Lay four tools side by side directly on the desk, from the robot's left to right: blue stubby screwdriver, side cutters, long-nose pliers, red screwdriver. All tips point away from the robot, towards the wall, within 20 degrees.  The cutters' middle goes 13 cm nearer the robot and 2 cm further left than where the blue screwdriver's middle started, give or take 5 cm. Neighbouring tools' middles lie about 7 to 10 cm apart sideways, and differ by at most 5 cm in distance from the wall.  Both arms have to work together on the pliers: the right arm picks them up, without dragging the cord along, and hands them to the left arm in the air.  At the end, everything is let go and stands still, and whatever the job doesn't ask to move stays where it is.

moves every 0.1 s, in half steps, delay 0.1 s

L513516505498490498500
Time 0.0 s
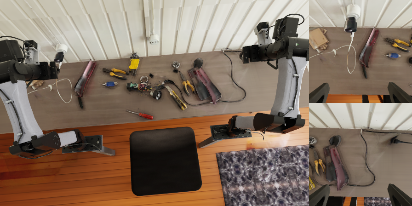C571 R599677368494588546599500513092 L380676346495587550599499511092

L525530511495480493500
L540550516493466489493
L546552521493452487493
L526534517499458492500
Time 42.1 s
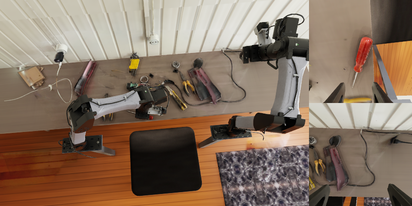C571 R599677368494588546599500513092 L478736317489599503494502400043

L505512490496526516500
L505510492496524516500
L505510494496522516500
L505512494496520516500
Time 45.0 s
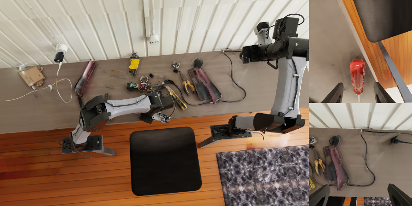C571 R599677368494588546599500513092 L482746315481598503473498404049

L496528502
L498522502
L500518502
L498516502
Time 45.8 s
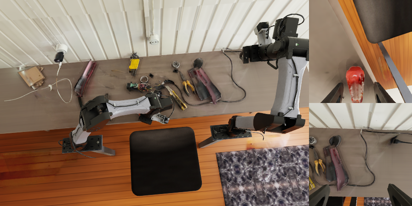C571 R599677368494588546599500513092 L481750315482598503473498404049

hold
hold
hold
L500500498500500500460
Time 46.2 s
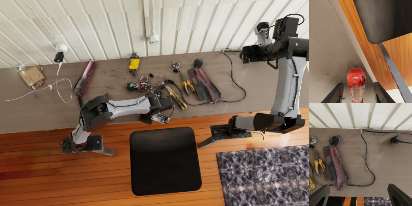C571 R599677368494588546599500513092 L481750315482598504473499404049

L500500498500500500460
L500500500500498500471
L500500502500498500481
L500500500500498500481
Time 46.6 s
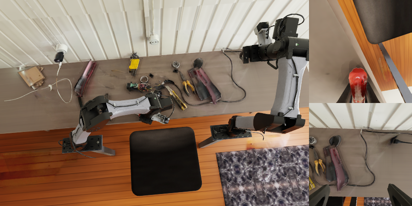C571 R599677368494588546599500513092 L481750315482598504472498404020

L500500500500500500481
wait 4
L506470499
L510440497
L508420499500512500490
L502408504500524500490
L483426504500538504490
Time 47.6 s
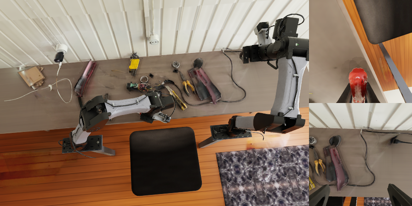C571 R599677368494588546599500513092 L483746316483599504471499404020

L475436505500548502490
L475442511500554500490
L473452511500556498490
L470464513502558500490
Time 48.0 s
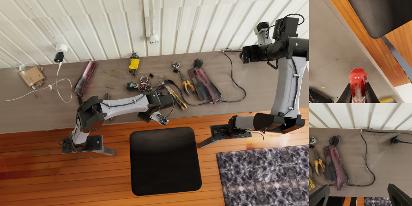C571 R599677368494588546599500513092 L481740316483598506451497413020

L472472517502560498490
L479474524503560494490
L483474526503560492490
L485472529503560490490
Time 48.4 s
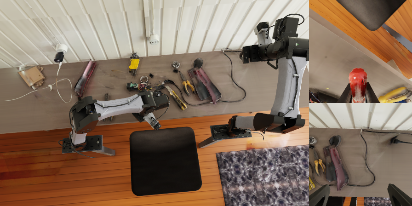C571 R599677368494588546599500513092 L476740317483598509429494430020

L487474527503560490490
L487478525505560490490
L489480525505560492490
L489484525505558492490
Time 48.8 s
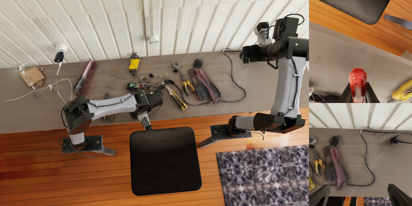C571 R599677368494588546599500513092 L472740319487598511412494452020

L491488525505556492490
L489500525505552490490
L493506523505548490490
L502502520505536490490
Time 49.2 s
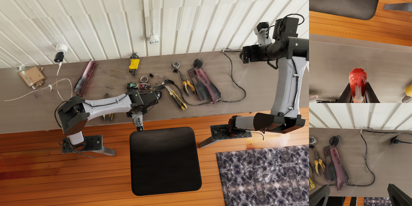C571 R599677368494588546599500513092 L468743321490599513403493476020

L510500517505524490490
L514498516505514489490
L511500513503508490490
L509502511503504492490
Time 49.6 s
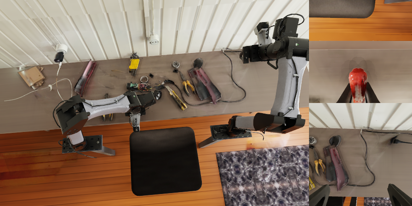C571 R599677368494588546599500513092 L468747322493599515401494488020

L507502511503502492490
L505506509503502494490
L503508508
L505506509
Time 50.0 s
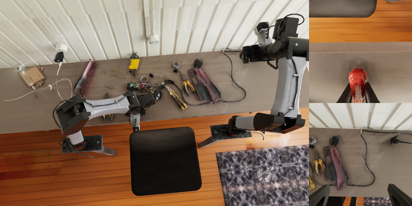C571 R599677368494588546599500513092 L468749322495599516401496489020

L505502509
L503500506
L501500506
L499500506
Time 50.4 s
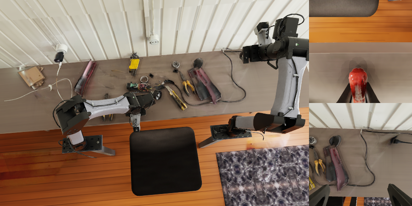C571 R599677368494588546599500513092 L469749323496599516401498490020

L500500504
L498500504
hold
hold
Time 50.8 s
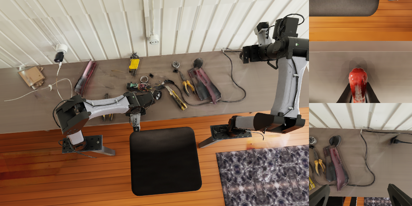C571 R599677368494588546599500513092 L469749323496599517401498490020

hold
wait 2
R478520498494498499492 L500504500
R454540493490498499492 L500508500
R458540493490498497500 L500508500
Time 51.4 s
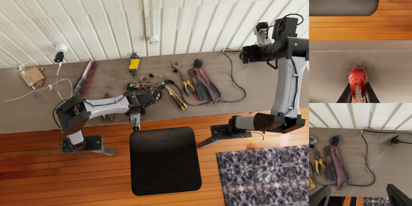C571 R597678368493589545599500515087 L469749323496599517401498490020

R460542494490502497488 L500506500500500500515
R460538496494506495488 L502504500500500500515
R444548494492504495494 L500504500500500500513
R460536496496506496500 L500504500
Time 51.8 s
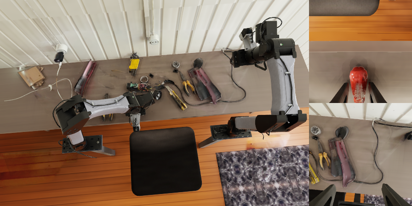C571 R588686366492593536598501521073 L469750323497599517401498490033

R464534498496508496488 L498484496
R460540500494510495488 L499462492
R446554496490506495493 L501442488
R462544500492508495500 L503440490
